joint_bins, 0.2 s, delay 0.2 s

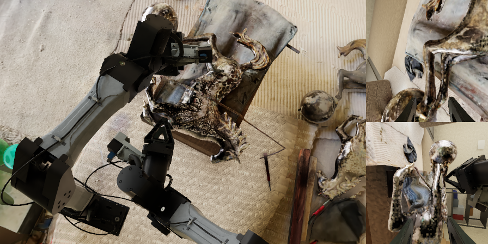R joints 74 88 40 23 61 -65, 238 88 313, 96 19 -20, 21 -2 98, 47. L joints -12 89 74 -27 3 62, 436 117 350, 71 -21 -67, -70 -33 -64, 42. Camera 24 -43 1229, 25 9 -96, 35 -94 0

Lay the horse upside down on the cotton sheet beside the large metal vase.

128 128 128 128 128 128 126 128 128 128 128 128 128 116
